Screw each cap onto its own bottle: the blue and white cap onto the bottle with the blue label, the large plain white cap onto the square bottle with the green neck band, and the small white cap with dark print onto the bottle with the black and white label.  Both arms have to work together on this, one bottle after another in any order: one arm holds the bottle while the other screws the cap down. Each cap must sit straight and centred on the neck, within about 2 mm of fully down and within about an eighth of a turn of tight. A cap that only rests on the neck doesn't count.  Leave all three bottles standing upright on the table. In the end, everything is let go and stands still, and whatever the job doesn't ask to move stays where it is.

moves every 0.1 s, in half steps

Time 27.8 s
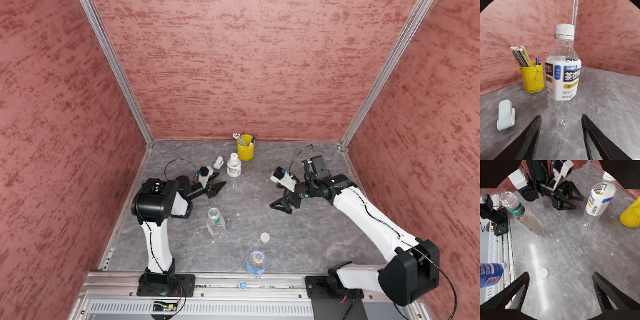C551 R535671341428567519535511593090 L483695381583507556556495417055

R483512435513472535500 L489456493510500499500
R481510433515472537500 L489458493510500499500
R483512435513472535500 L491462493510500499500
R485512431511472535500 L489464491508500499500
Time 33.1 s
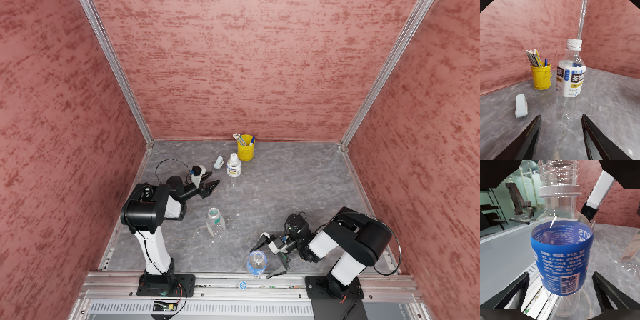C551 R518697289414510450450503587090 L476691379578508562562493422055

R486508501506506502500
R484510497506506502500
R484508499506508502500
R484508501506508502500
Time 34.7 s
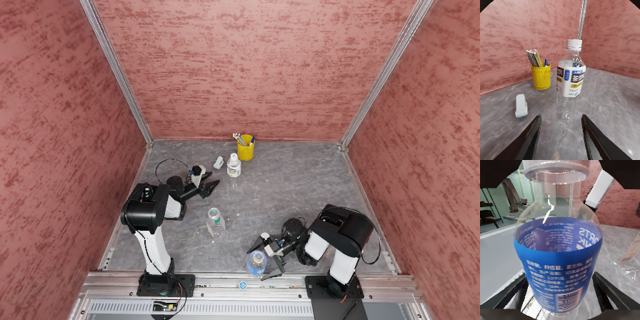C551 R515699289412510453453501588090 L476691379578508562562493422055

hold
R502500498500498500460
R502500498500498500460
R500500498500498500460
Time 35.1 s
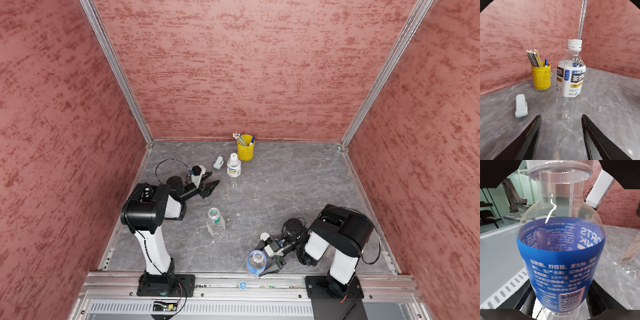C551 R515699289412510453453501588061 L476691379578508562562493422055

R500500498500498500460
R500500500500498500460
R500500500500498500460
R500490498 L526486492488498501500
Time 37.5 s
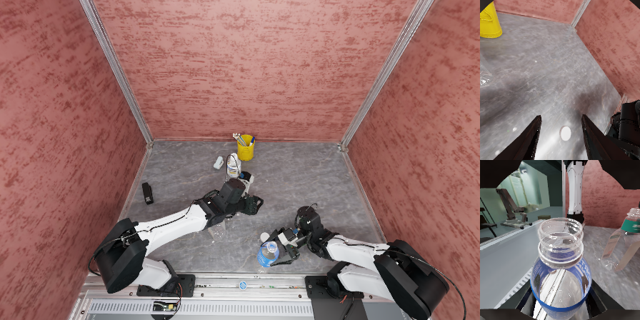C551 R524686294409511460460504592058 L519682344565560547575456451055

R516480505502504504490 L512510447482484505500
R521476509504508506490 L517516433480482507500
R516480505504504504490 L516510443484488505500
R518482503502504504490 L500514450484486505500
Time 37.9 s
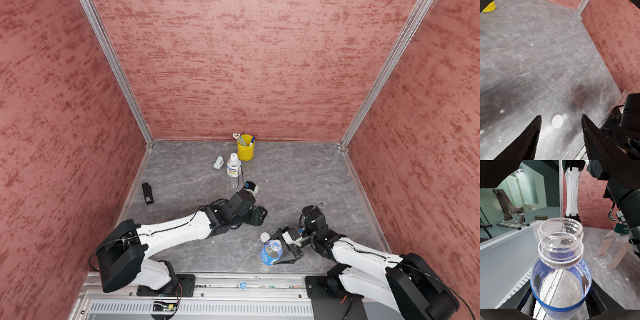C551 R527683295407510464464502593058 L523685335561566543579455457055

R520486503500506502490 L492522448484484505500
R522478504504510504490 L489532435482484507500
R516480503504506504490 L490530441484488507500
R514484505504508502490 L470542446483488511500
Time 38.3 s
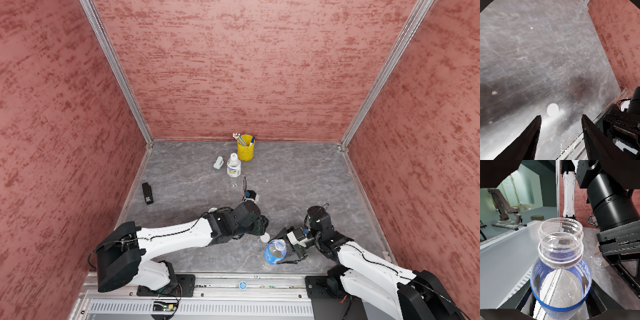C551 R530682295406511469469501595058 L523689326558571540582454465055

R515488511502510500490 L456548449481486513500
R515484517504514500490 L447556438479486516500
R511482515506510500490 L460542449485490513500
R502484526508512497490 L460542449483490515500
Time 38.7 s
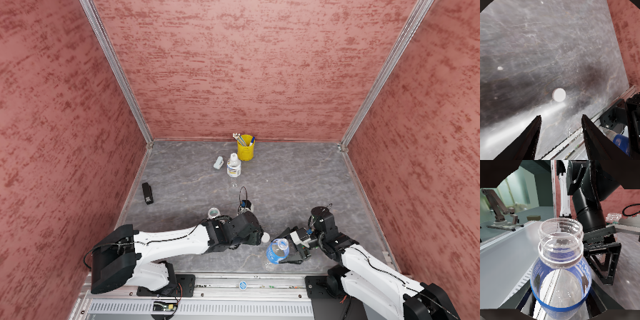C551 R532681296404511473473501596058 L518696318552577536585455473055

R495488538510514495490 L454544447481488517500
R491490549512518493490 L445554434478488522500
R493490543512514495490 L452544447481490519500
R486494553516516495490 L454540443478490524500
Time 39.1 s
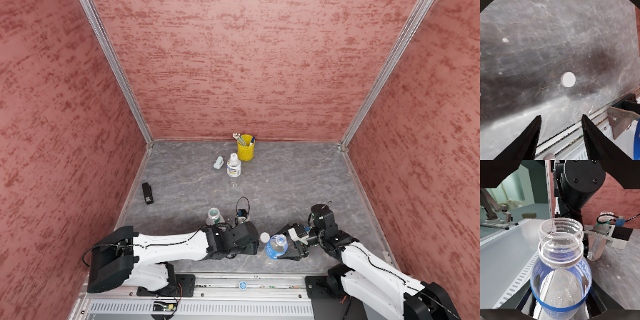C551 R531681300403515479478500598058 L513702310545584530589459481055

R479498564518518493490 L453536435476488528500
R477498564518518495490 L457534435476490528500
R471496572522520494490 L459528429472490534500
R463500577526520492490 L462522425469488538500
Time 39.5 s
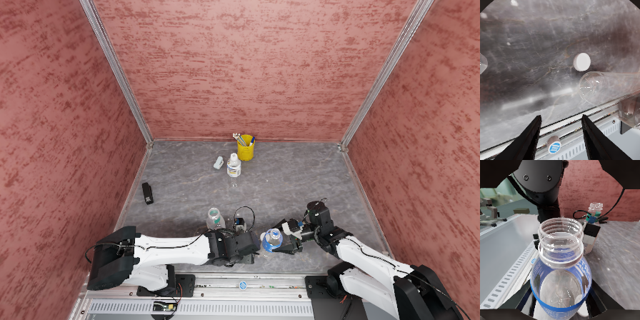C551 R529685306403521485485500599058 L509706302536590523593466487055

R458500583531520492490 L467514410467488544500
R458502585533522490490 L465510408465486549500
R471500568527520492490 L461510433475488542500
R476506562525522490490 L460508441477488540500
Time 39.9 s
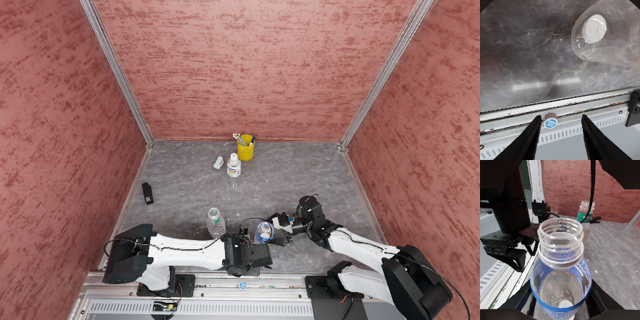C551 R522686314404526491489491599058 L510706289520598510598481495055

R480512558523522488490 L458508445481490539500
R478516558521522488490 L468504444481492539500
R484520557519522487490 L470502450484494535500
R486524555519522487490 L467508464488494529500
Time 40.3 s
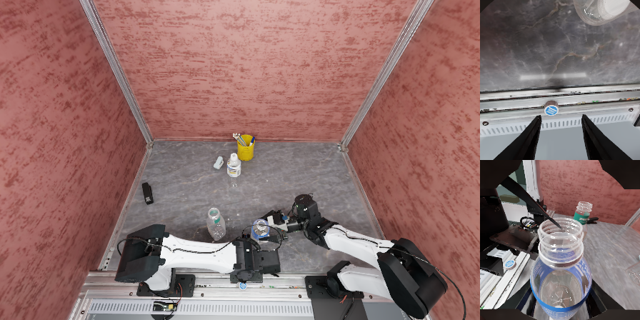C551 R519686317404528493489486599058 L510706283509600502600491498055

R488528553519524485490 L464512475494496523500
R490532551519524483490 L466514480495498518500
R491534549519526483490 L471516482497500516500
R493536549517526481490 L473518484497502516500
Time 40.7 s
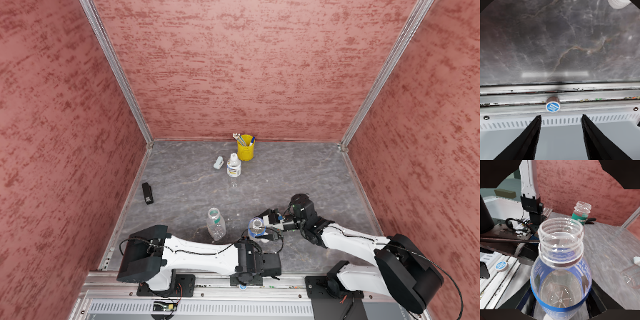C551 R516686318404529497491481598058 L509707281507600501600493500055

R495540548515524481490 L473522484497502516500
R499540546511524481490 L473522486499502516500
R505538540509522483490 L471518488499502514500
R508532529505518488490 L471516490499500514500
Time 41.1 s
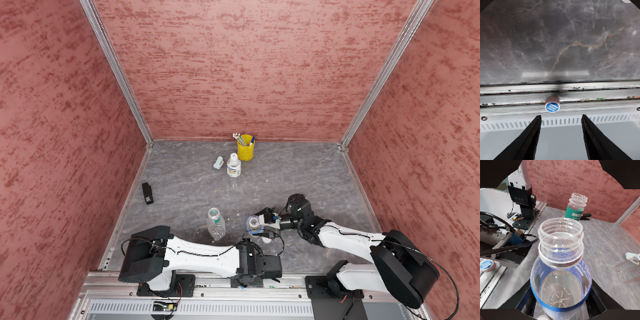C551 R514688322406533503495477597058 L509708280506600500600494499055

R508522522503512490490 L471514492499500514500
R507522520503512490490 L471512492499500514500
R507522520503512490490 L471512492499500514500
R507522520503512492490 L471512492499500514500
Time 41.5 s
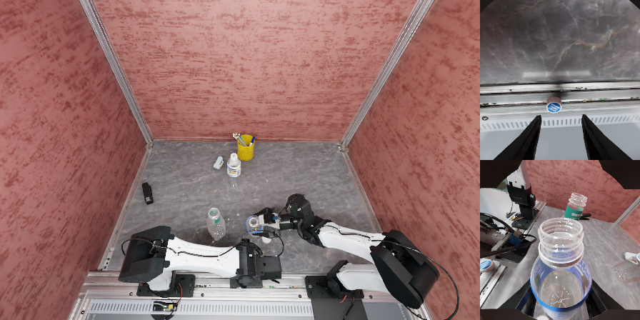C551 R514688322406534504496476597058 L508709279504600500600496499055

R507522520503510492490 L476508496499500512500
R509522517501510492490 L484504497499500508500
R509520513501508492490 L492500499
R507520510499508492490
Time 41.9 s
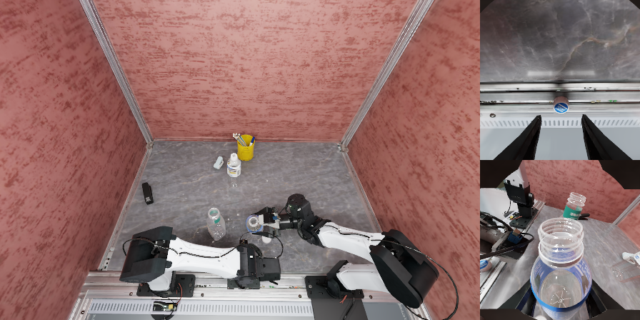C551 R514688323406534505496475597058 L506710279500600500600500499055

R507520510499508492490
R507520510499508492490
R509520509497508492490
R509520507497506492490
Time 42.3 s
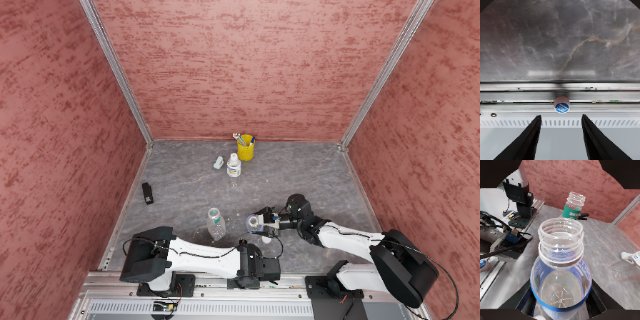C551 R514688323406534506497474596058 L505710279499600499600501499055

R509520507497506492490
R506520506497506492490
R507520508497506492490
R509520507497506492490
R509520507497506492490
R506520506495506492490 L504514494
R506520506495506492490 L503526490
R507520508495506492490 L505532486
R509520507495506492490 L503526490
R506520506495506492490 L506522494
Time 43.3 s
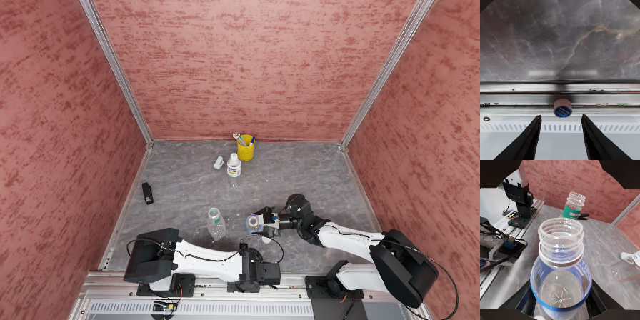C551 R514688323406534506497474596058 L505714277498600499600502498055

R508520505495506492490 L506520498
R508520505495506492490 L504522498
R508520505495506492490 L504522498
R508520505495506492490 L504522496
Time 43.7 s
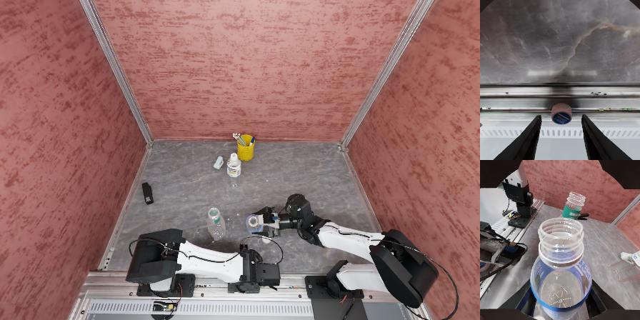C551 R514688323406534506497474596058 L506717277499600499600501499055

R508520505495506492490 L502522496
R508520505495506492490 L502516498
R508520505495506492490 L502510498
R508520505495506492490 L504504498
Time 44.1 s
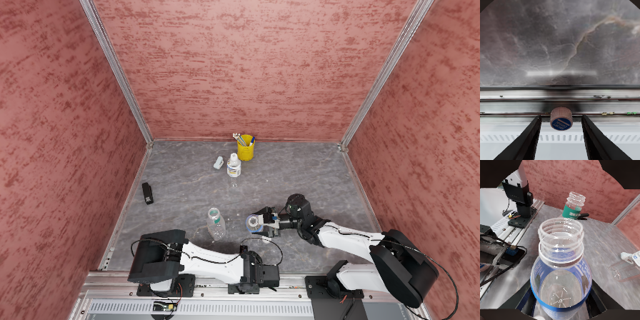C551 R514688323406534506497474596058 L506719276499600499600501499055

R508520505495506492490 L502504498
R508520505495506492490
R508520505495506492490 L500504500
R508520505495506492490
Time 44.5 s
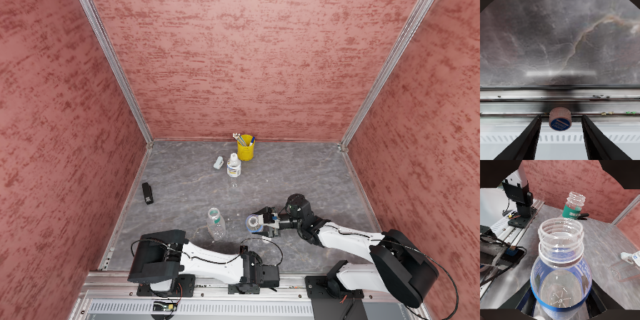C551 R514688323406534506497474596058 L506719276500600499600500499055

R508520505495506492490
R508520505495506492490
R508520505495506492490
R508520505495506492490
R508520505495506492490
R508520505495506492490
R508520505495506492490 L498500500
R508520505495506492490 L496500500
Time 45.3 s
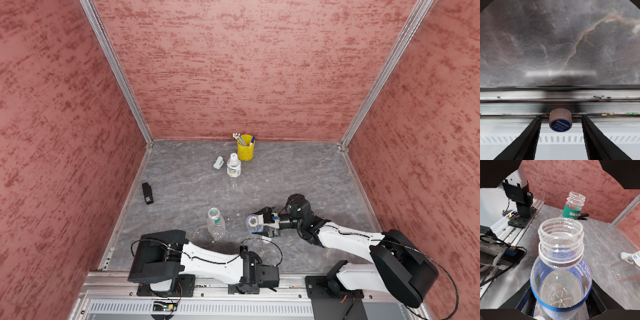C551 R514688323406534506497474596058 L506719276500600499600500499055

R508520505495506492490 L496500500500500500460
R508520505495506492490 L498498500500500500460
R508520505495506492490 L502496500500500498465
R508520505495506492490 L502496500500500498472
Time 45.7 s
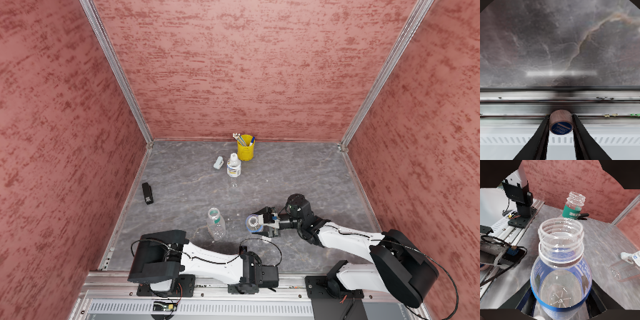C551 R514688323406534506497474596058 L505719276499600499600501499029

R508520505495506492490 L502496500500500498472
R508520505495506492490 L502496500500500498472
R508520505495506492490 L502472500
R508520505495506492490 L502448500
R508520505495506492490 L496408506504490494490
R508520505495506492490 L493374515507482485490
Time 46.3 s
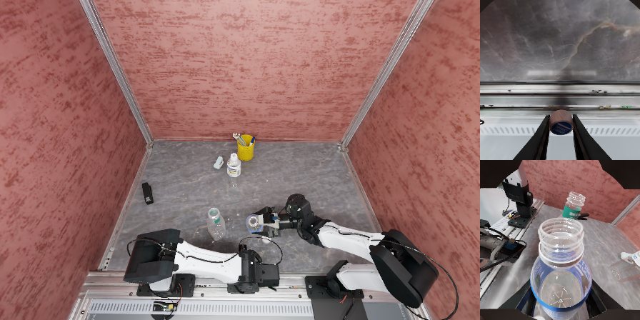C551 R514688323406534506497474596058 L505715276499600499600501499029

R508520505495506492490 L484360527509472483490
R508520505495506492490 L473362538511466485490
R508520505495506492490 L476374554511462487490
R508520505495506492490 L479382568513460489490
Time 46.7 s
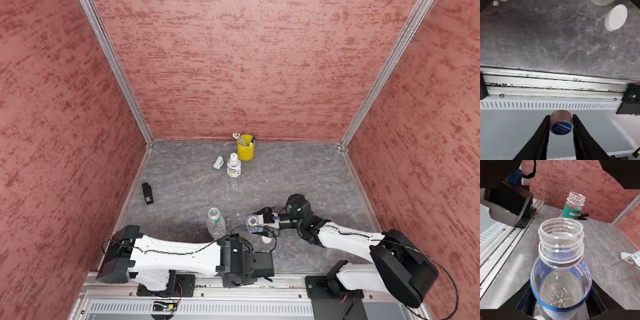C551 R514688323406534506497474596058 L504692281513599503598487515029

R508520505495506492490 L488384577513460487490
R508520505495506492490 L494384581513462487490
R508520505495506492490 L496386583513464485490
R508520505495506492490 L496388585513464485490
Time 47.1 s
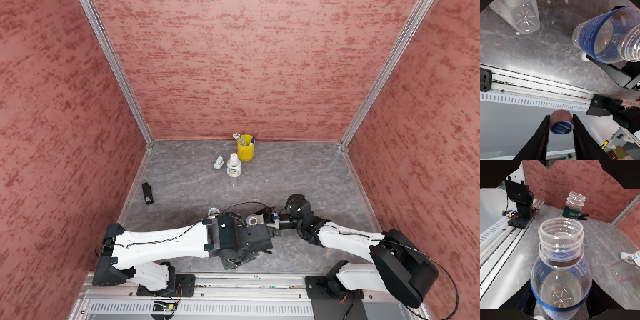C551 R514688323406534506497474596058 L506674293520597511591477534029

R508520505495506492490 L496392586513464485490
R508520505495506492490 L496396588511464485490
R508520505495506492490 L503408594511464485490
R508520505495506492490 L507418600511464487490
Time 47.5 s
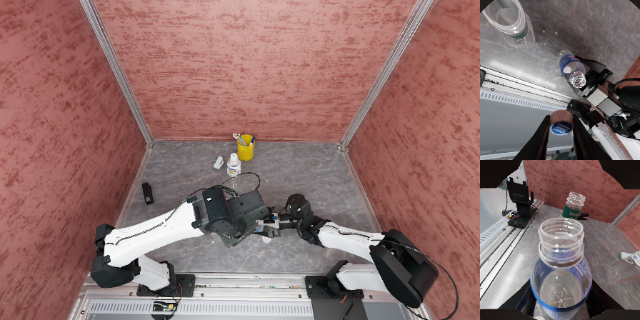C551 R514688323406534506497474596058 L506659305527594519581467548029

R508520505495506492490 L505454572508476493490
R508520505495506492490 L503484542506488498490
R508520505495506492490 L499508518
R508520505495506492490 L501510514
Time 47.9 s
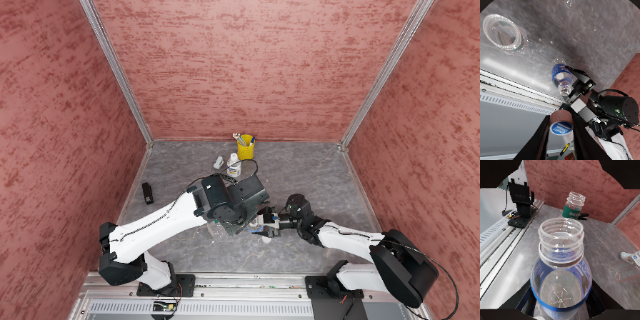C551 R514688323406534506497474596058 L507655312527593523576465555029

R508520505495506492490 L503506514
R508520505495506492490 L505498514506498498490
R508520505495506492490 L505496514506498498490
R508520505495506492490 L503496514506498498490
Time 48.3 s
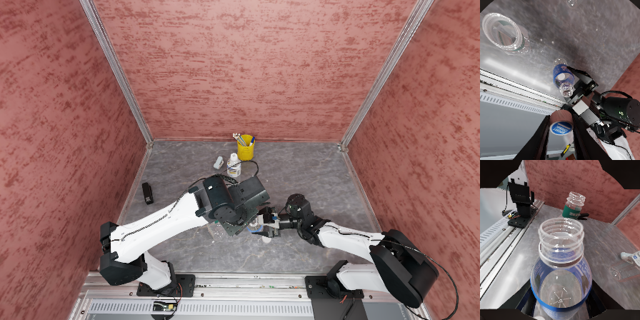C551 R514688323406534506497474596058 L507656312527594522576465555029

R508520505495506492490 L503496514506498498490
R508520505495506492490 L503496514
R508520505495506492490 L501496510
R508520505495506492490 L500496506
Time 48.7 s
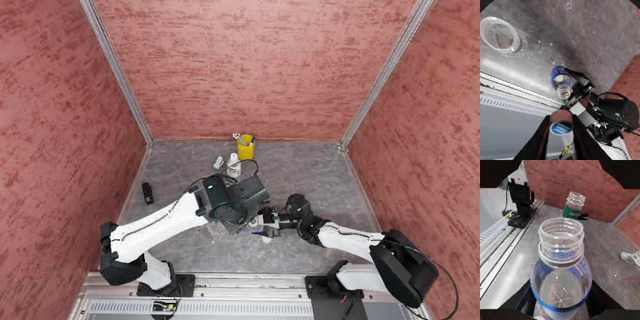C551 R514688323406534506497474596058 L508655314527593525575463555029

R508520505495506492490
R508520505495506492490
R508520505495506492490
R508520505495506492490
R508520505495506492490
R509504515486506499490
R512488525476506504490
R512488533467506508490
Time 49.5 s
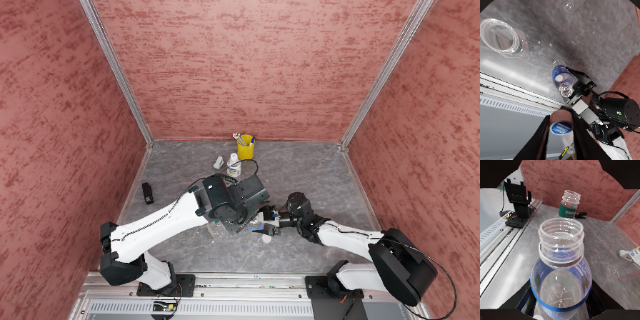C551 R515688326406534508500477597058 L508655314527593525575463555029

R512488529461502515490
R505488512467496516490
R502490506471494516490
R500492502473494516490
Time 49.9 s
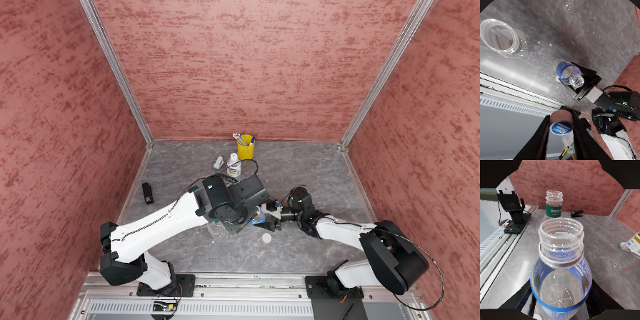C551 R516688331405530507504489599058 L508655314527593525575463555029

R500494504473494516490
R498494498475492516490
R497498492481492511490
R497504486485492509490
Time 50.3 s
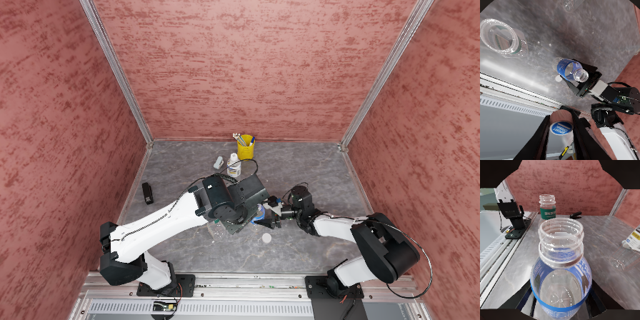C551 R517688333404526506505496600058 L508655314528593525575463555029

R499508484488492505490
R501508484488492505490
R501508482488492503490
R501508480488492503490
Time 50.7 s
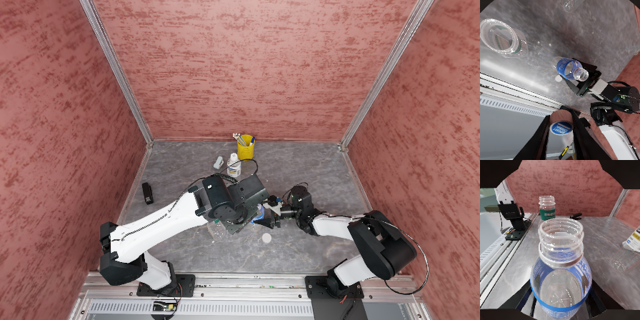C551 R516688334403524505504497600058 L508655314528593525575463555029

R503508480488492503490
R503508482488492503490
R503508482488492501490
R503508482488494501490
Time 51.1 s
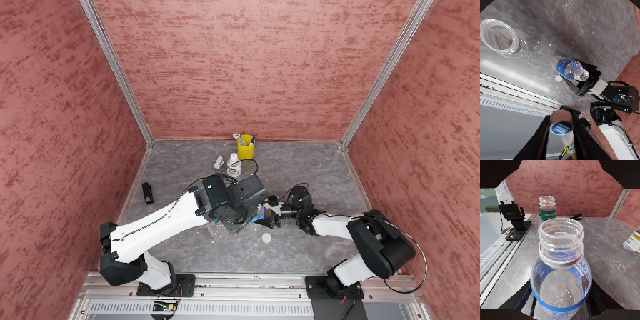C551 R516688334403524505504497600058 L508655314528593525575463555029

R503508482490494501490
R503508484490494499490
R501506486490496499490
R501506488490496499490
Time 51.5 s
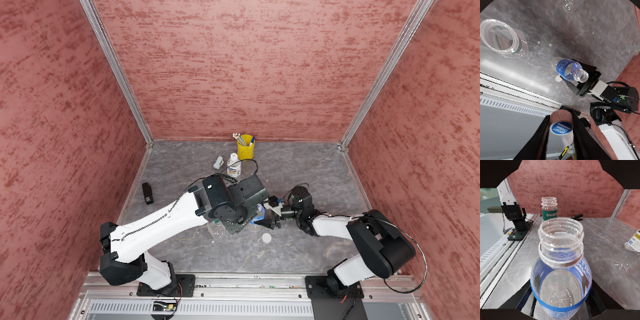C551 R516688333403523504503497600058 L508655314527593525575463555029

R501506492492498499490
R502506494494500498490
R502504496
R502504498
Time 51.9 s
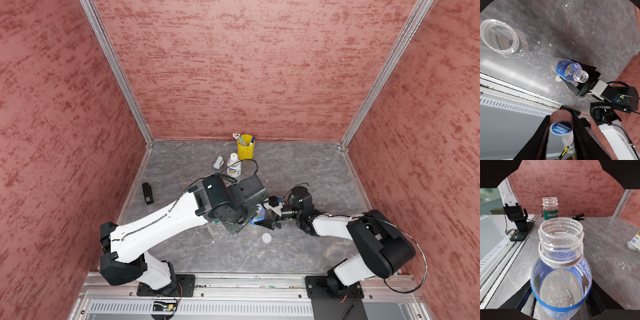C551 R516689332403523502502499600058 L508655314527593525575463555029

R502504498
R502504498
R502504498
hold
hold
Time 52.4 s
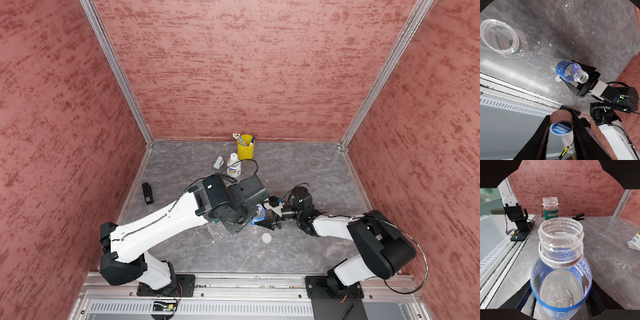C551 R517689332403523502502500600058 L508655314527593525575463555029

hold
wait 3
R500504502500500500534
R500504502500500500534
R498500502502500500527
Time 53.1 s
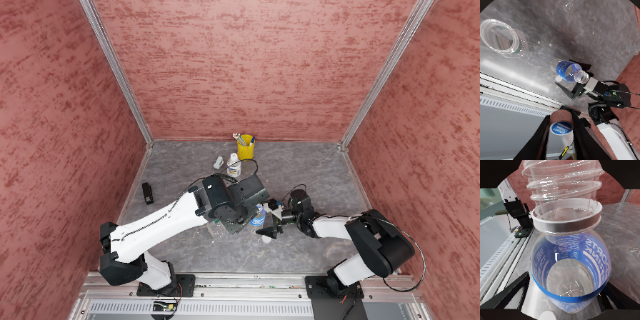C551 R518696329404529499503513599090 L508655314527593525575463555029

R487460521521500511500
R484442529531498516500
R484440529531498516500
R486444525529498514500
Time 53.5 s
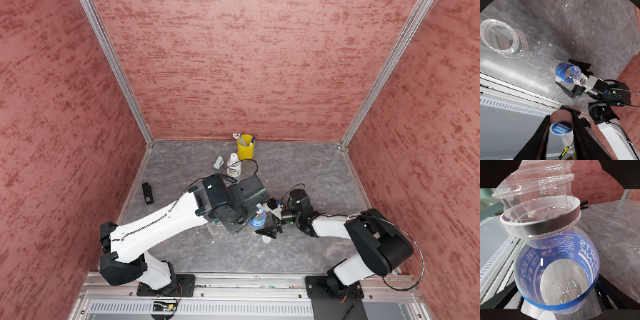C551 R518694330404529500503511599090 L508655314527593525575463555029

R489468517526498522500
R493494511520500529500
R496516504512498529500
R502522494506498524500
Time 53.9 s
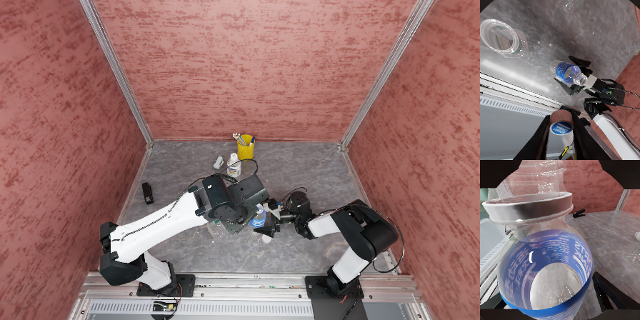C551 R516697332402521502503507600090 L508655314527593525575463555029

R500496496512498521500
R502486498513498517500
R504496496509498513500
R506510494505498508500
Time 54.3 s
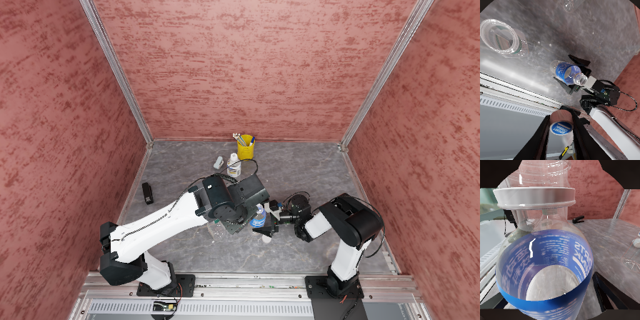C551 R515696332401513502502502600090 L508655314527593525575463555029

R508520493502498506500
R508514493
R508508493
R507502491
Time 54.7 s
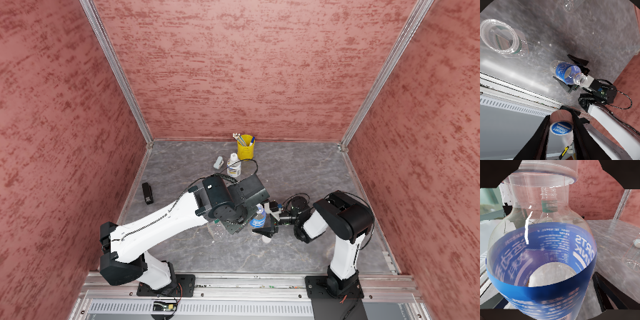C551 R515698333401512502502501600090 L508655314527593525575463555029

R507504491
R509506491
R509508491
R508508493
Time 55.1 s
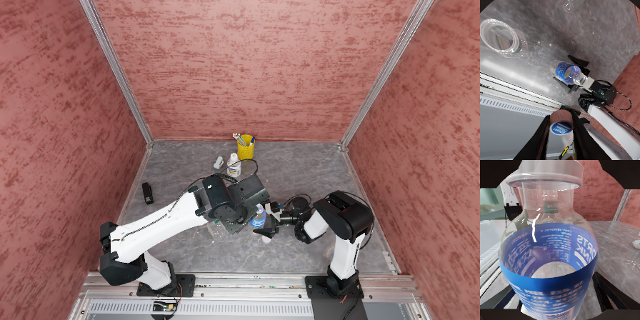C551 R516697332401511502502500600090 L508655314527593525575463555029

R504506496
hold
hold
hold
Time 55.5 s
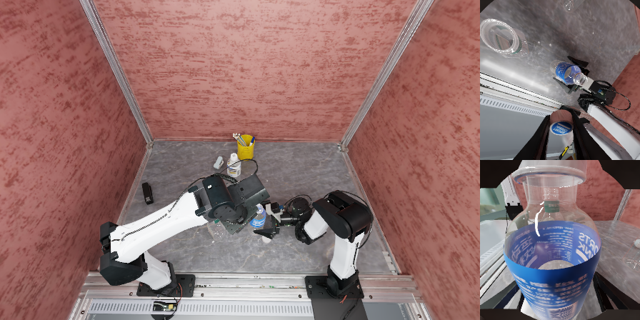C551 R516698331401511501501501600090 L508655314527593525575463555029

hold
R506502496498500500490
R511502491498500500490
R509502491498500500494
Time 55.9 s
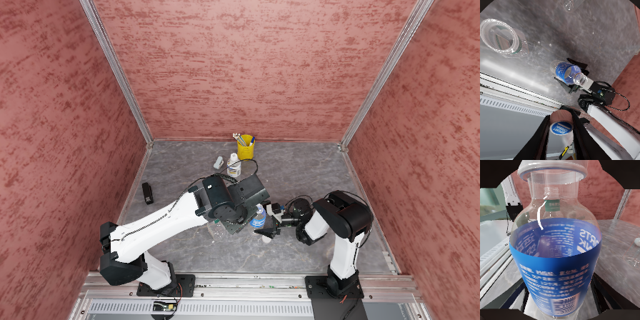C551 R517698331401511501502502600081 L508655314527593525575463555029

R506498496
R500496498502500500460
R500496500502500500460
R500496500502500500460
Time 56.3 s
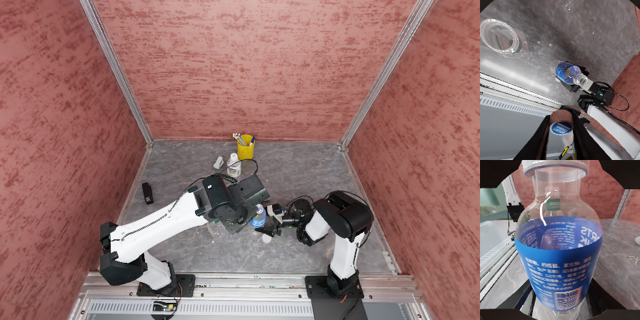C551 R518699330401511501502503600061 L508655314527593525575463555029

R500496500502500500460
R500496500502500500460
R500496500502500500460
R500484500
